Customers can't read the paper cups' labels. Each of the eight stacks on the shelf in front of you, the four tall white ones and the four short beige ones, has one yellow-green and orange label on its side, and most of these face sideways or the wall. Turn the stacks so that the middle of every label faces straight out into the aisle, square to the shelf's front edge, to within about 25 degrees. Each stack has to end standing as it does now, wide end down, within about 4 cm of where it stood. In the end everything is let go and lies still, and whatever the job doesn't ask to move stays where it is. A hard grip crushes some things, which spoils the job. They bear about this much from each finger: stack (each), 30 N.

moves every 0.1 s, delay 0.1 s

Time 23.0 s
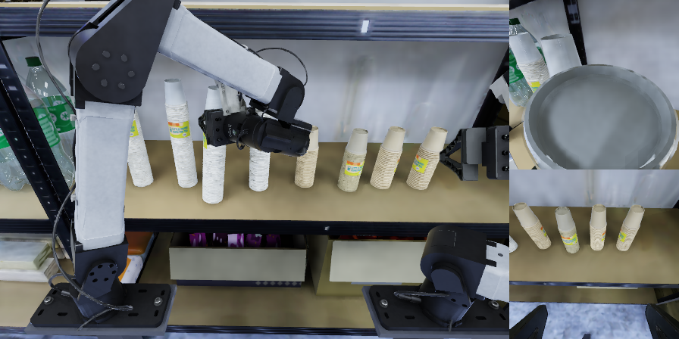C533 R584559341498553585600498503092 L474560389440518578580511559050

L510500504508501494528
L509500503507501495528
L507499501505501498514
L506498501503502499500
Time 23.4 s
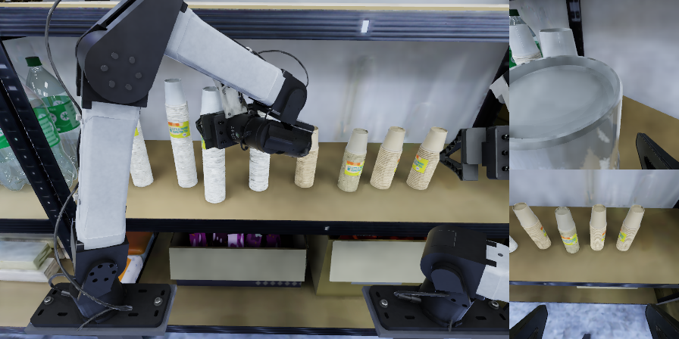C533 R584559341498553585600498503092 L475561390440518578580504560077

L506498501503502499500
L505497500502502501500
L503496499501502502500
L502497500
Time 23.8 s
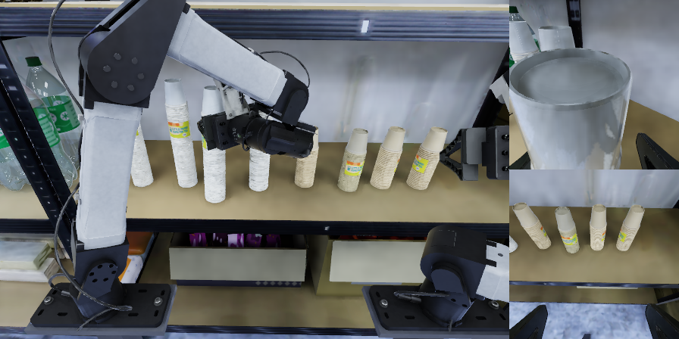C533 R584559341498553585600498503092 L476562389441518579580502559078

L502497501
L501497501
L501498501
hold
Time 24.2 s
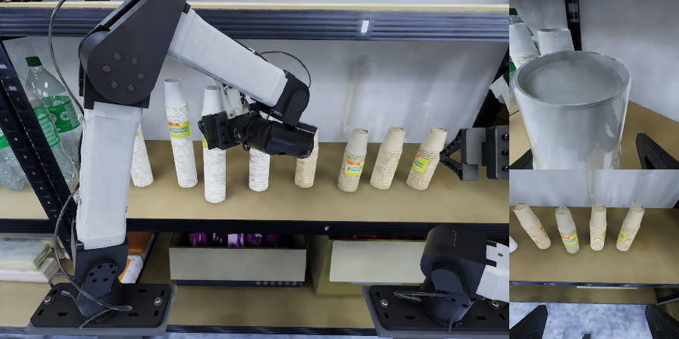C533 R584559341498553585600498503092 L476561390442516580581501559078

hold
hold
hold
L502500501500502501500
